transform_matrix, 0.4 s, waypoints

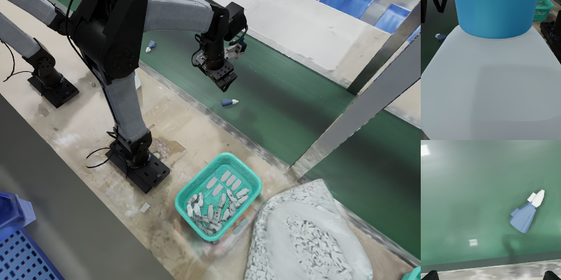R 339 -245 86, 14 2 -99, -18 -98 -5, 84. L 177 46 80, 5 -95 -29, -100 -5 -2, 57. Camera -54 -553 645, 34 29 -89, 65 -76 0
right matrix: 0.974 -0.180 0.137 0.339 -0.185 -0.983 0.021 -0.245 0.130 -0.046 -0.990 0.086; gripper: 0.084
left matrix: -0.003 -0.999 0.050 0.177 -0.293 -0.047 -0.955 0.046 0.956 -0.018 -0.293 0.080; gripper: 0.057

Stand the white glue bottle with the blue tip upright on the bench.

right matrix: 0.847 -0.531 -0.010 0.352 -0.531 -0.847 0.009 -0.280 -0.013 -0.002 -1.000 0.065; gripper: 0.085
left matrix: 0.025 -0.999 0.031 0.172 -0.273 -0.037 -0.961 0.046 0.962 0.015 -0.274 0.080; gripper: 0.045
